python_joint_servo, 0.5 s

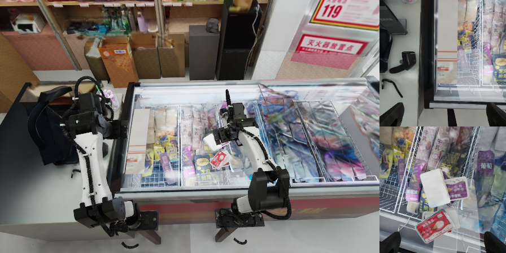R joints 4 81 67 -52 -6 -10, 327 -187 166, 40 14 -91, 28 -96 -3, 94. L joints 13 76 98 -85 5 11, 269 277 315, 47 1 -88, 2 -100 0, 94. Camera -182 -7 991, 57 -2 -82, -3 -100 0
right.servo_j([0.074, 1.411, 1.173, -0.910, -0.105, -0.174])
right.gripper.move(0.094)
left.servo_j([0.220, 1.326, 1.711, -1.475, 0.090, 0.184])
left.gripper.move(0.094)

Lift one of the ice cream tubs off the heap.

right.servo_j([0.145, 1.639, 0.979, -0.381, -0.190, -0.366])
